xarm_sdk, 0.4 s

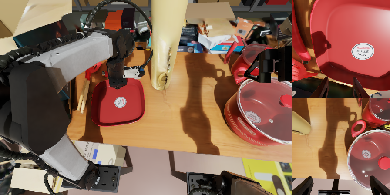R 272 -270 310, 45 0 -89, 2 -100 1, 93. L 365 179 105, 12 24 -96, -93 -31 -19, 40. Camera 53 8 563, 47 7 -88, 7 -100 -4
right.set_servo_cartesian([271.9, -270.4, 309.5, 179.6, -26.8, 1.3])
right.set_gripper_position(850)
left.set_servo_cartesian([364.8, 179.2, 105.0, -169.0, 10.6, -69.8])
left.set_gripper_position(367)

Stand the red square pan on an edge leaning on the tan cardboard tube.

left.set_servo_cartesian([315.8, 163.7, 114.9, -160.2, 12.1, -65.3])
left.set_gripper_position(353)
